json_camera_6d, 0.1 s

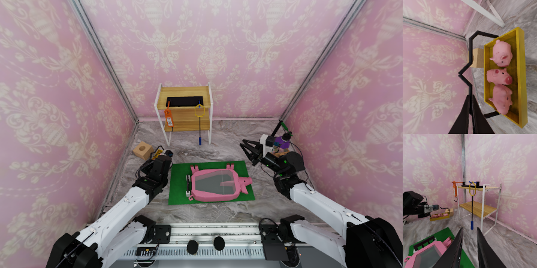R 190 44 618, -78 -55 30, 62 -60 51, 25. L -265 146 704, -55 -26 79, 48 68 56, 6. Camera 797, 0 -63 -77
{"right": {"position": [0.190, 0.044, 0.618], "rotation": [0.101, -0.580, -0.808, 0.616, -0.601, 0.508], "gripper": 0.025}, "left": {"position": [-0.265, 0.146, 0.704], "rotation": [0.684, -0.684, 0.253, 0.476, 0.682, 0.555], "gripper": 0.006}}

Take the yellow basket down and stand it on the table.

{"right": {"position": [0.190, 0.044, 0.618], "rotation": [0.102, -0.578, -0.809, 0.617, -0.601, 0.507], "gripper": 0.025}, "left": {"position": [-0.284, 0.167, 0.708], "rotation": [0.565, -0.748, 0.347, 0.467, 0.637, 0.613], "gripper": 0.000}}
